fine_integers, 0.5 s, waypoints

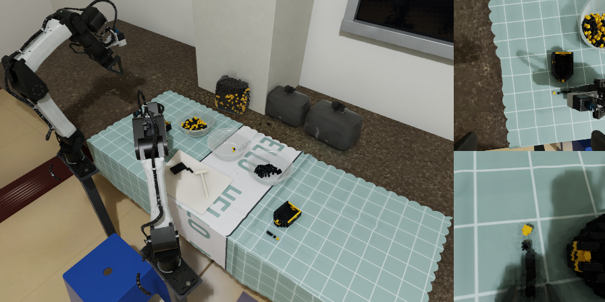R 279 220 18, 5 66 -75, 100 0 7, 22. L 274 356 310, 46 -1 -89, 2 -100 2, 94. Camera -197 -759 921, 51 52 -69, 71 -70 0
27929,21982,1753,-18006,-18463,-7527,2199,27437,35593,30997,30363,323,7339,9400

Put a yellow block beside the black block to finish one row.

32007,10790,8874,-19523,-18618,-7539,2234,27434,35591,31006,30363,304,7342,9400
